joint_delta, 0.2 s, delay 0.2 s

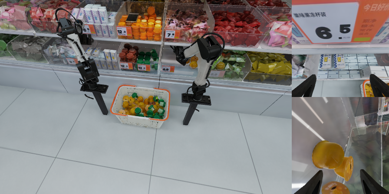R joints 30 93 43 1 50 -36, 375 -332 477, 75 -45 -49, 30 -43 85, 68. L joints 41 40 65 -67 34 26, 192 442 686, 83 -2 -55, -2 -100 1, 94. Camera -677 -130 1198, 62 10 -78, 15 -99 -1

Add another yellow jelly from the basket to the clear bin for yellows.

R498509500519486494499
